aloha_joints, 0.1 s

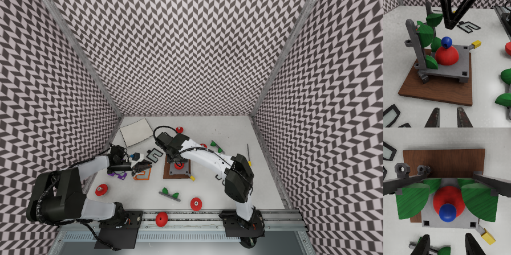R joints 56 113 102 -68 10 54, 261 24 148, 23 6 -97, 1 -100 -6, 36. L joints 10 87 38 -39 69 88, 241 186 120, 16 -92 -35, -99 -17 0, 17. Camera -45 -55 799, 63 1 -77, 0 -100 -1
[0.166, 1.522, 0.663, -0.680, 1.197, 1.539, 0.18, 0.970, 1.974, 1.781, -1.195, 0.174, 0.947, 0.39]

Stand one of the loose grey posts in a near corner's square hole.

[0.166, 1.522, 0.662, -0.680, 1.197, 1.539, 0.19, 0.953, 1.938, 1.740, -1.199, 0.171, 0.909, 0.39]
